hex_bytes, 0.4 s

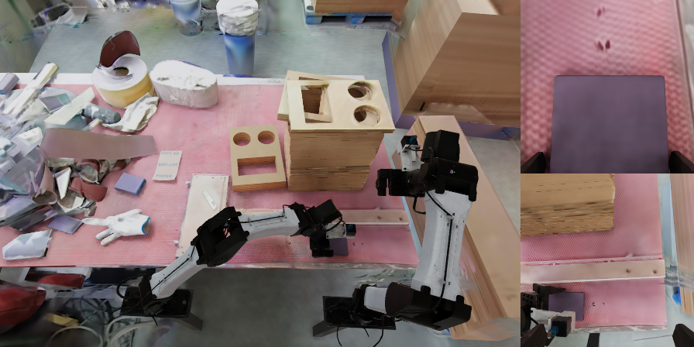R 372 669 396, 4 89 45, 100 -2 -5, 95. L 242 958 339, 53 85 -3, -6 1 -100, 90. Camera 954, 1 84 54, 100 -1 0

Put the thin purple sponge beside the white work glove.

8008008008008008000008027FE8057F480981531E
